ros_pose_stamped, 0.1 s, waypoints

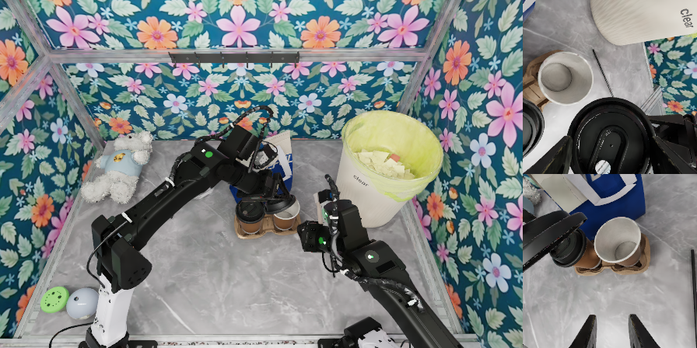R 254 -178 198, 62 39 -68, 14 -91 -38, 29. L 329 -102 242, 3 -70 -72, -36 -68 64, 70. Camera -113 -57 895, 62 -1 -78, -1 -100 0
right_pose: {position: {x: 0.2536, y: -0.1782, z: 0.1982}, orientation: {x: -0.918, y: -0.002, z: -0.338, w: 0.209}}
right_gripper: {position: 0.0292}
left_pose: {position: {x: 0.3285, y: -0.1023, z: 0.2417}, orientation: {x: 0.912, y: -0.163, z: 0.081, w: 0.367}}
left_gripper: {position: 0.0699}

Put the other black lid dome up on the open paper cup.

right_pose: {position: {x: 0.2673, y: -0.2071, z: 0.1509}, orientation: {x: -0.970, y: -0.010, z: -0.208, w: 0.128}}
right_gripper: {position: 0.0298}
left_pose: {position: {x: 0.3452, y: -0.1100, z: 0.2288}, orientation: {x: 0.905, y: -0.264, z: 0.184, w: 0.278}}
left_gripper: {position: 0.0667}
